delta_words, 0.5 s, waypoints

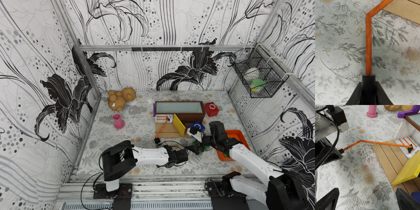R 178 769 373, -78 56 28, 34 0 94, 88. L 20 862 314, -16 88 44, 92 -2 38, 17. Camera 908, 0 77 64, 100 0 0

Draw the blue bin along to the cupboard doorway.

R right 0 tipaway 0 open 1 L left 27 down 8 near 49 tipnear 1 ccw 2 tipleft 4 close 17
